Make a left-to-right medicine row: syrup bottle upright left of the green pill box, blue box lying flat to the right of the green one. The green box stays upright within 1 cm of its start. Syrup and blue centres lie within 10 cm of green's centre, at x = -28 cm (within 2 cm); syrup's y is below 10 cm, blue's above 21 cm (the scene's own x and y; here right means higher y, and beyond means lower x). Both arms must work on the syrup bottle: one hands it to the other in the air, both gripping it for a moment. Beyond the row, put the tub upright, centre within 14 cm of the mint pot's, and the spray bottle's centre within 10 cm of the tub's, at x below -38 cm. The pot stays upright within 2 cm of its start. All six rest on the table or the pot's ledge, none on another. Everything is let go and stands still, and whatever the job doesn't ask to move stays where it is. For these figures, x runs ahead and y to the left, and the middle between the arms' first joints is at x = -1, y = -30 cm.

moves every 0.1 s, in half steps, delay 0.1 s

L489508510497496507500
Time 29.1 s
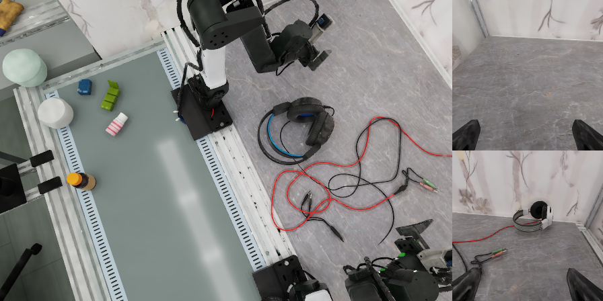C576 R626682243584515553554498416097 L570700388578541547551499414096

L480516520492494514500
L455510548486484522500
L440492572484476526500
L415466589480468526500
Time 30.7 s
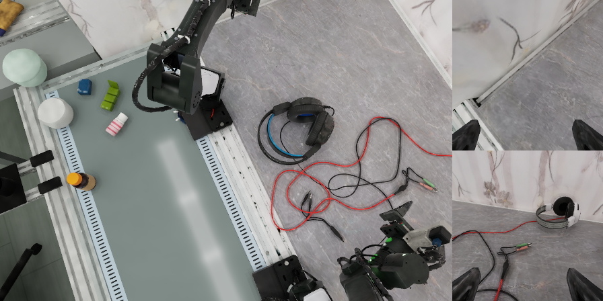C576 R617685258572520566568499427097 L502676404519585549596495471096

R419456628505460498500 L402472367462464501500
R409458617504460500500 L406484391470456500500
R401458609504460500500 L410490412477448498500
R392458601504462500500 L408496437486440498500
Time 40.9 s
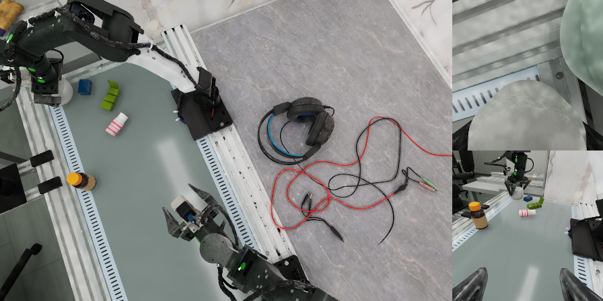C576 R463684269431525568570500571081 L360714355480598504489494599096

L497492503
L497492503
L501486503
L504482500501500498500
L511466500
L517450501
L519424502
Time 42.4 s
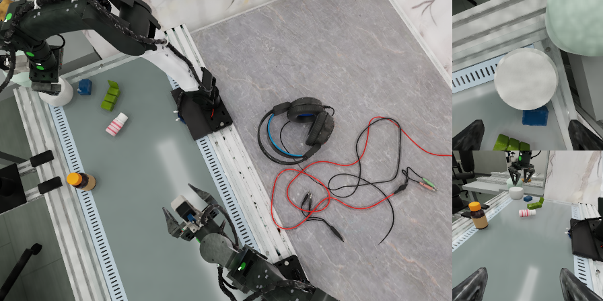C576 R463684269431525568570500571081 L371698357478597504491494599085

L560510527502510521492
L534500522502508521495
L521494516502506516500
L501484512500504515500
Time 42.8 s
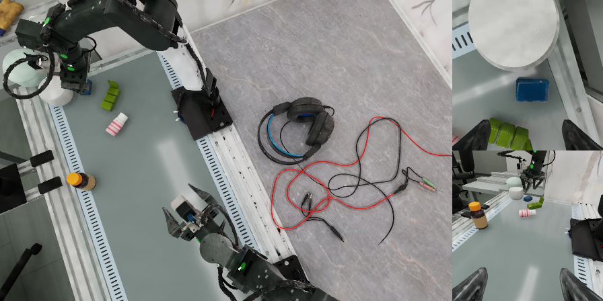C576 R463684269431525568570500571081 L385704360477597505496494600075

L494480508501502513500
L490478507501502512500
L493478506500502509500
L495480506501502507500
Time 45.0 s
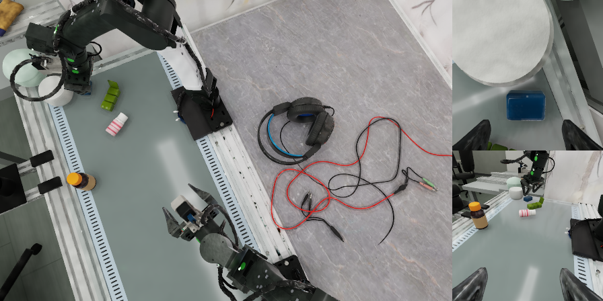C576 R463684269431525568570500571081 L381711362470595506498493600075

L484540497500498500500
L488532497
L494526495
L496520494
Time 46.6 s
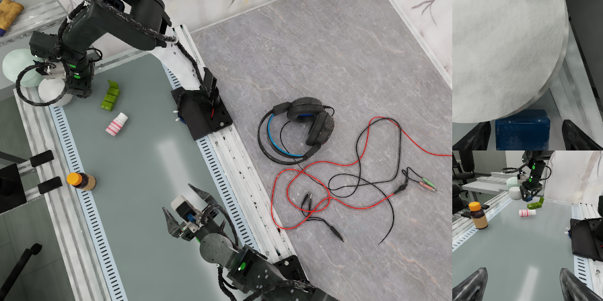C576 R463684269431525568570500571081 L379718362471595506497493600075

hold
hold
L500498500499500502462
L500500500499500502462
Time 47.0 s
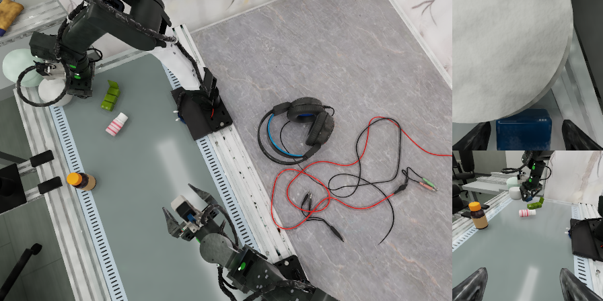C576 R463684269431525568570500571081 L379718362471596505497494600066

L500500500499500502480
L499500502502502501494
L499500502502502501494
L499500502502500501494
L504492502500502500460
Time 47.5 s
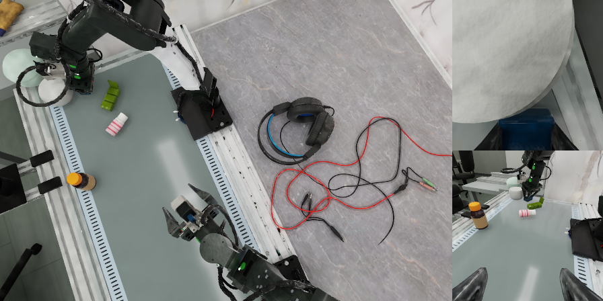C576 R463684269431525568570500571081 L379718362471596505497494600043

L505486502501504498490
L510472507501512498490
L515460511501522498490
L522452519502538501490
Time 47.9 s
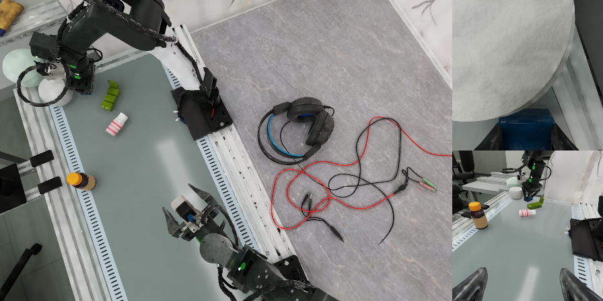C576 R463684269431525568570500571081 L380718362473596505499494600043

L527446527505554504490
L537456534506568507490
L554476535505578504490
L560498533502574501490
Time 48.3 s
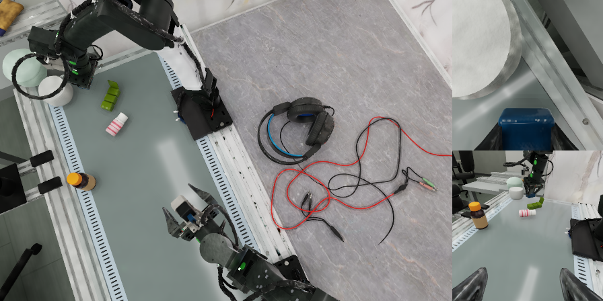C576 R463684269431525568570500571081 L384712364473595512522494597043

L552504532503570503490
L534506526503552503490
L522508521504540506490
L508506517505524509490
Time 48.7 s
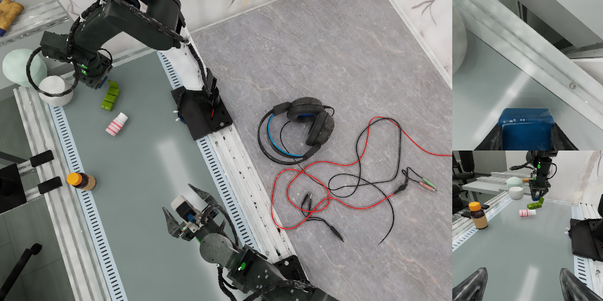C576 R463684269431525568570500571081 L393715366481596519550493587043

L503510512506514507490
L502506510505508504505
L500502509505504502500
L503500508504504502500
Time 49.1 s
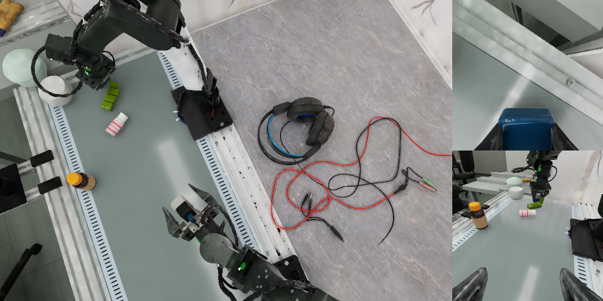C576 R463684269431525568570500571081 L394717367480596520555494583043

L506502507
L506502507
L508502508
L508502508
L508502508
L506500507
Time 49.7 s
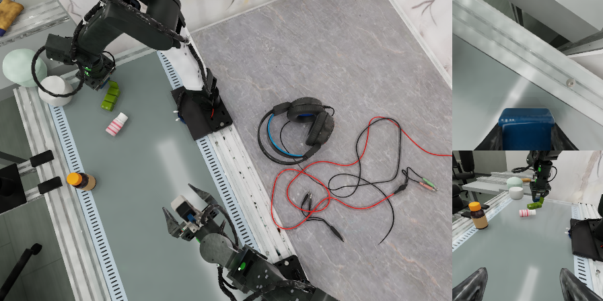C576 R463684269431525568570500571081 L394718367480596520555494583043

L502496505
L498496504
L498496504
L499496502
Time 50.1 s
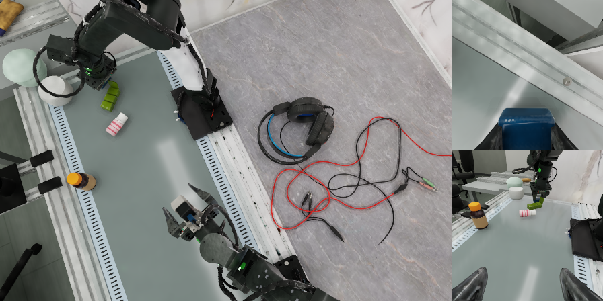C576 R463684269431525568570500571081 L395718368480596522556493582043

hold
hold
hold
L498496499
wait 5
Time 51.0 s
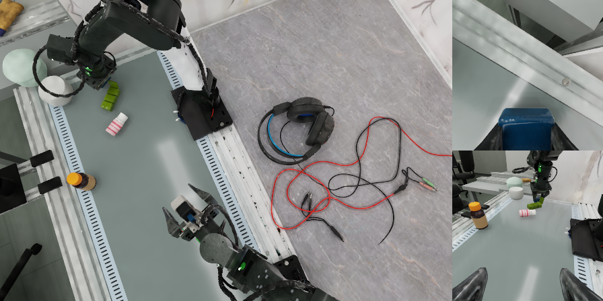C576 R463684269431525568570500571081 L394718368480595522556493582043

hold
L500500500500500500529
L500500500500500500529
L500500500500500500519
hold
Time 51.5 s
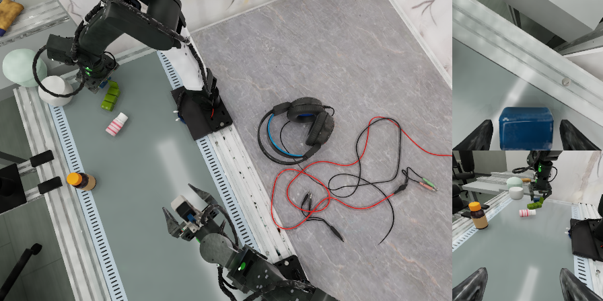C576 R463684269431525568570500571081 L394718368480595522556493582071

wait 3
L504494500501500498500
L509486500500500496500
L512468497
L516452494499502493500
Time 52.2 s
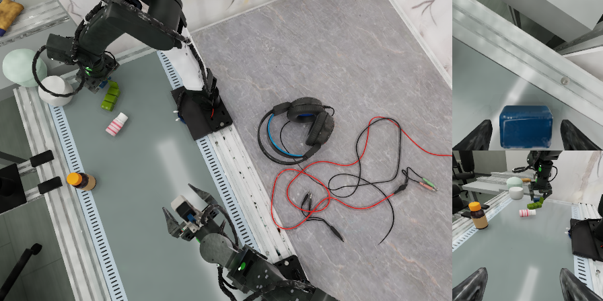C576 R463684269431525568570500571081 L395717368480596522556493582072

L518430479499502493500
L522416466497504492500
L537422437496504489500
L548432421494504484500
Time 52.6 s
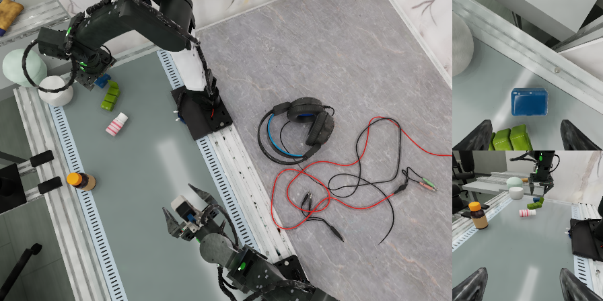C576 R463684269431525568570500571081 L396706364480596522557493582072

L561456402491504481514
L566470396491506481514
L568490392491508481516
L566502391491508481509
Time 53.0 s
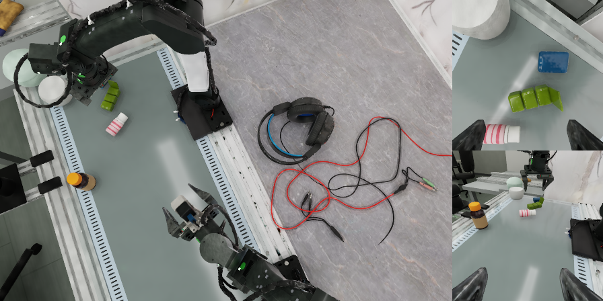C576 R463684269431525568570500571081 L402698348484597517554494584087

L557512405492508483507
L552518418494508484500
L541520442497506488500
L535520461499504488500
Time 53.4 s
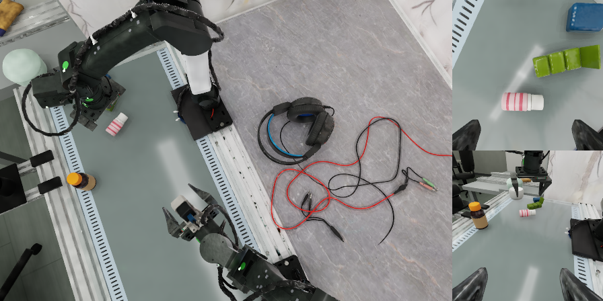C576 R463684269431525568570500571081 L409698331488598514553494585095

L527520484499504487500
L521516496500504489500
L519514502500504489500
L519514502500502489500
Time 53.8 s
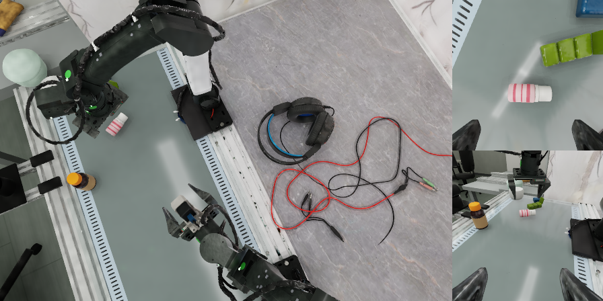C576 R463684269431525568570500571081 L411698328489599513554495584095

L517514501500500489500
L517514501500500489500
L515514500502500490500
L513512501501500492500
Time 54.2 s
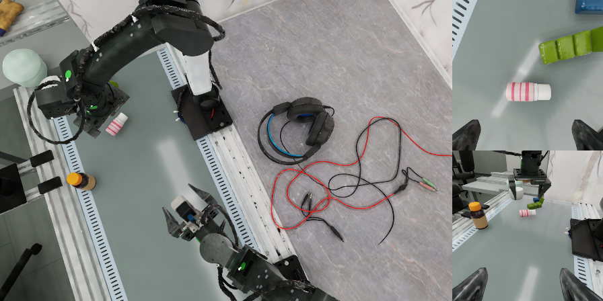C576 R463684269431525568570500571081 L412699328490599513554494584095

L508510501501500494500
L504508500
L501504498
hold
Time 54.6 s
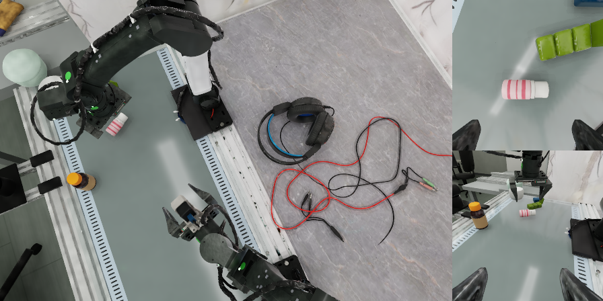C576 R463684269431525568570500571081 L413700328493599513554492584095

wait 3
L494508499
L488518497500498504500
L484536497
L479550497499498508500
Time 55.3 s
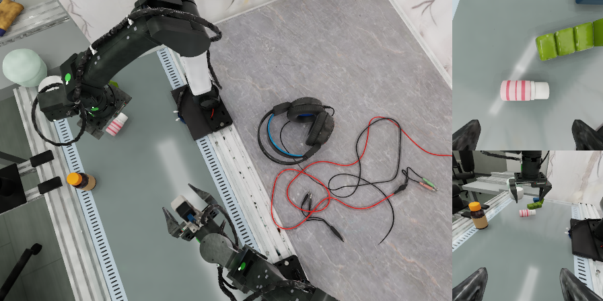C576 R463684269431525568570500571081 L413702328494599514554492584095

L477560498499498508500
L474564499499498508500
L473554501499498508500
L473546501499498508500
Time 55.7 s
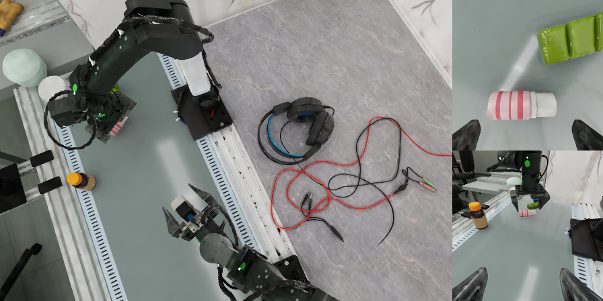C576 R463684269431525568570500571081 L414712328496599514554490584095

L478528501499496508500
L483520503499498506500
L485508504
L487504505
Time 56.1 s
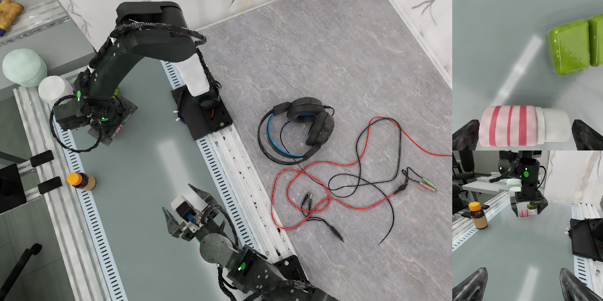C576 R463684269431525568570500571081 L413717328495599514554491584095

L489500506
L491500505
L491500505
L491500505
L493500506
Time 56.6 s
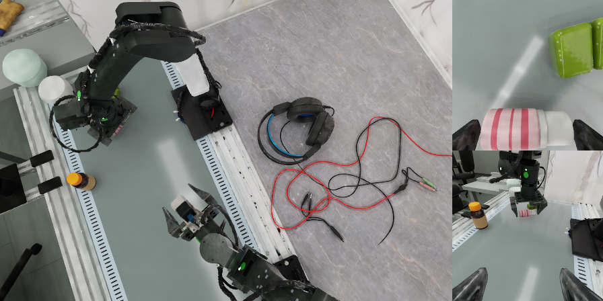C576 R463684269431525568570500571081 L412718328494599514554491584095

L494500504
hold
hold
hold
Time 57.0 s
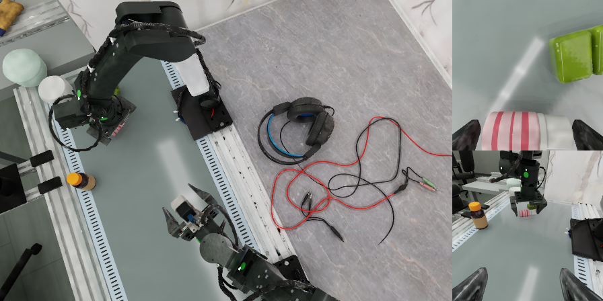C576 R463684269431525568570500571081 L411718328493599513553492584095

hold
L499500502500500500464
L499500502500500500464
L499500502500500500480
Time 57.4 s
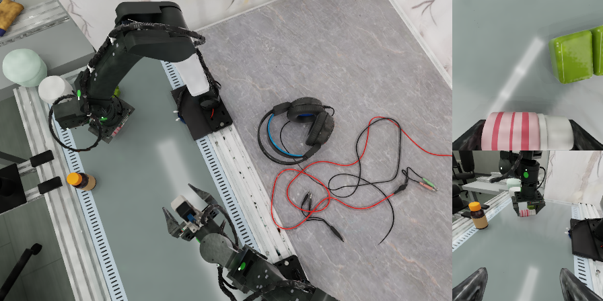C576 R463684269431525568570500571081 L411718328493599513553492584076

L500500500500500500488
L500500500500500500489
L500500500500500500488
L505492502501500498490
L509484504502500496490
L510464502
L508442501502500496490
L489424504
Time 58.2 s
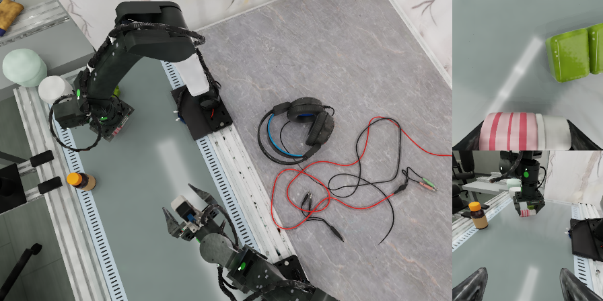C576 R463684269431525568570500571081 L412717329495599514553490584072

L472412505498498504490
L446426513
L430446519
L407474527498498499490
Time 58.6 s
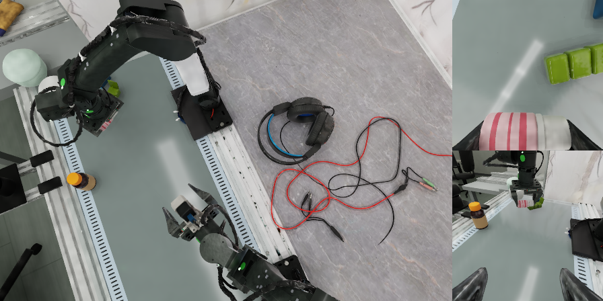C576 R463684269431525568570500571081 L405707330493599514554492584072

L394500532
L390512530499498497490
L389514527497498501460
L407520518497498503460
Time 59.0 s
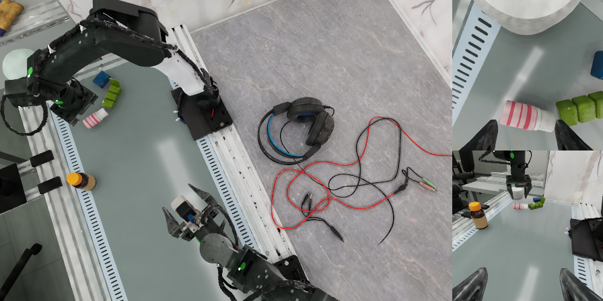C576 R463684269431525568570500571081 L387708336494599515555491583053

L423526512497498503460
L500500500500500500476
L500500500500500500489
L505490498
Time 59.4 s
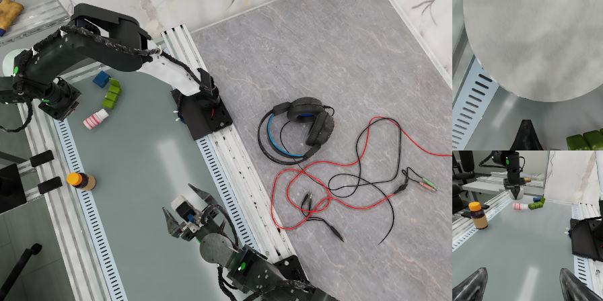C576 R463684269431525568570500571081 L379713340496599516556489582000

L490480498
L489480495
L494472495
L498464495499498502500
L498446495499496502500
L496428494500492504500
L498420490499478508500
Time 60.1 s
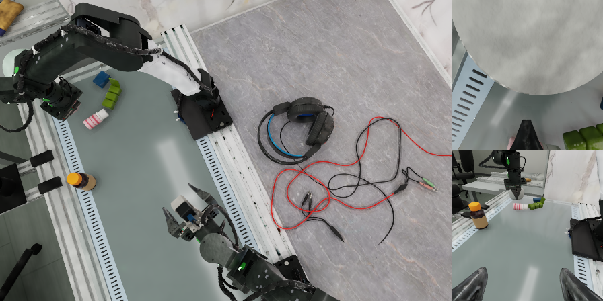C576 R463684269431525568570500571081 L380712340497599516555488583000

L500416489499466513500
L509422484499448517514
L517434481498436519506
L527456479496424518511
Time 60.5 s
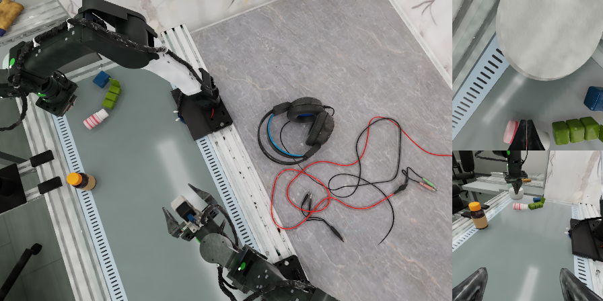C576 R463684269431525568570500571081 L380704340492598516541489590005

L525470474496418518506
L520474474496416520527
L516470474494414524521
L516468474491414525527
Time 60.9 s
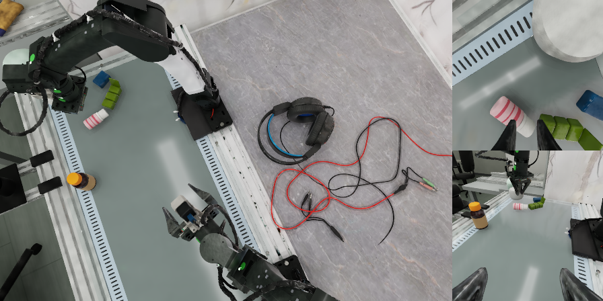C576 R463684269431525568570500571081 L387704339484598511506490599028

L517468472491412525517
L517468471490414522515
L520472470490414522507
L519472471489422519500
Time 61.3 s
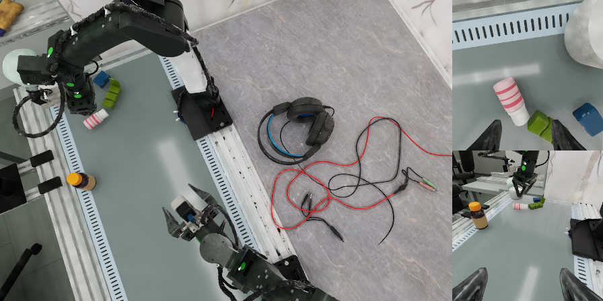C576 R463684269431525568570500571081 L390703338477597500468492594054

L520474474490430517500
L512474477491450516500
L508476482492464514500
L501476483491478511500
